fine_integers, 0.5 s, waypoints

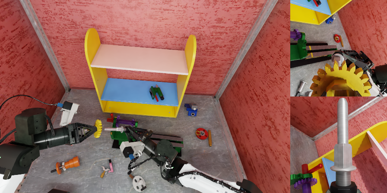R 257 30 293, 60 80 5, 39 -35 85, 27. L 211 158 372, 50 -78 -39, -32 -58 75, 29. Camera -60 -33 882, 66 0 -75, 4 -100 3
25744,3046,29329,11955,17458,22278,2679,21084,15782,37163,20503,-494,7597,2907

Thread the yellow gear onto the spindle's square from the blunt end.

25676,3608,29934,12190,17538,22422,0,21084,15812,37112,20490,-535,7678,0
